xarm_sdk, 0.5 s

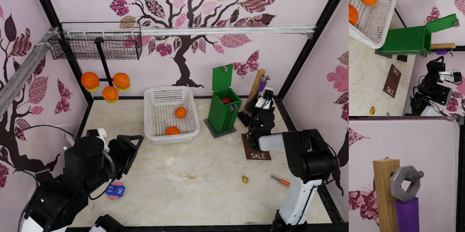R 514 -322 254, 91 -35 23, -35 -94 -2, 42. L 180 187 368, 77 -49 -41, 23 -40 89, 59. Camera -139 77 873, 65 -1 -76, -2 -100 -1
right.set_servo_cartesian([514.0, -322.4, 253.7, -4.3, -76.9, 163.5])
right.set_gripper_position(380)
left.set_servo_cartesian([180.3, 186.8, 367.9, 115.0, -11.3, 52.5])
left.set_gripper_position(535)

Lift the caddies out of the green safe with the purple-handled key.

right.set_servo_cartesian([559.7, -339.1, 241.6, 2.0, -80.2, 154.8])
right.set_gripper_position(369)
left.set_servo_cartesian([180.4, 186.8, 367.9, 114.9, -11.3, 52.5])
left.set_gripper_position(543)
